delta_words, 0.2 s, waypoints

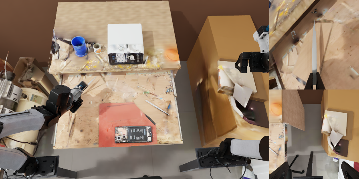R 435 587 391, -2 90 44, 100 0 4, 95. L -236 848 388, 24 65 72, 72 37 -58, 7. Camera 885, 3 90 44, 100 -3 0

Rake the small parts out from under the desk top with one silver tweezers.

R right 0 L left 13 down 4 away 1 ccw 3 close 7
